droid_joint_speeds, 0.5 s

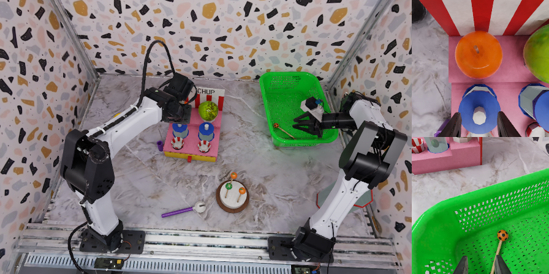R joints -22 125 99 -70 -56 -97, 424 -325 119, 26 79 -55, 95 -31 1, 26. L joints -29 107 90 -47 -12 -20, 412 118 150, 49 -4 -87, -9 -100 -1, 35. Camera -102 14 843, 53 0 -85, 4 -100 2

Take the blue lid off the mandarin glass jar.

[0.00, 0.00, 0.00, 0.00, 0.00, 0.00, 0.72, 0.00, -0.01, -0.01, 0.01, 0.01, -0.01, 0.64]
